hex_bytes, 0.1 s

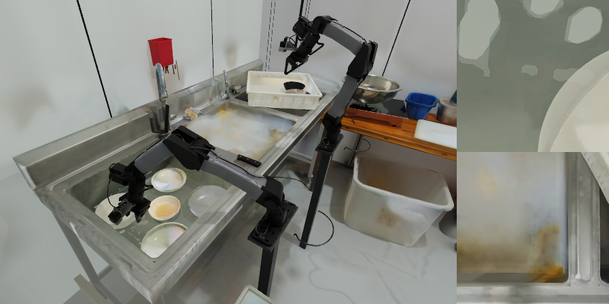R 309 327 1252, -39 87 29, 56 -2 83, 92. L -379 753 678, -26 96 -9, -88 -20 43, 52. Camera 707, 0 55 84, 100 0 0

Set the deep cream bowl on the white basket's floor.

800800800800800800000800800800800800800723
